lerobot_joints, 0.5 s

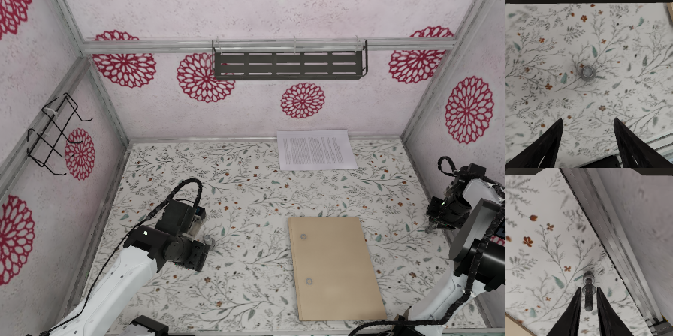R joints -33 110 79 -50 -1 0, 330 -513 52, 14 -8 -99, -53 -85 0, 22. L joints -21 62 46 -54 1 0, 215 221 116, 34 -13 -93, -37 -93 0, 70. Camera -123 56 882, 64 0 -77, -1 -100 -1
{"right_j1.pos": -33.2, "right_j2.pos": 110.2, "right_j3.pos": 79.3, "right_j4.pos": -50.2, "right_j5.pos": -0.7, "right_j6.pos": -0.3, "right_grip.pos": 23, "left_j1.pos": -20.7, "left_j2.pos": 61.6, "left_j3.pos": 45.8, "left_j4.pos": -53.6, "left_j5.pos": 0.6, "left_j6.pos": 0.3, "left_grip.pos": 74}

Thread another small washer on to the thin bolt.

{"right_j1.pos": -30.0, "right_j2.pos": 100.3, "right_j3.pos": 74.2, "right_j4.pos": -55.3, "right_j5.pos": -0.8, "right_j6.pos": -0.5, "right_grip.pos": 33, "left_j1.pos": -20.7, "left_j2.pos": 61.6, "left_j3.pos": 45.8, "left_j4.pos": -53.6, "left_j5.pos": 0.6, "left_j6.pos": 0.3, "left_grip.pos": 74}
